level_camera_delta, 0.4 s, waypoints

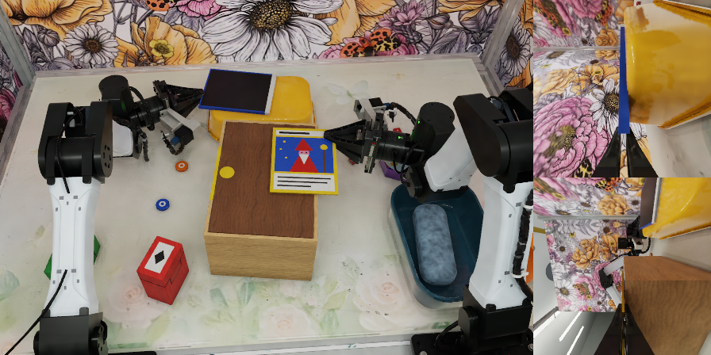R 117 673 621, -98 0 22, 0 100 0, 3. L -149 742 810, 89 0 45, 0 100 1, 7. Camera 813, 0 79 61, 100 0 0

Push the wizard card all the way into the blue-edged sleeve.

R500500500500500500497 L502470498490499496493
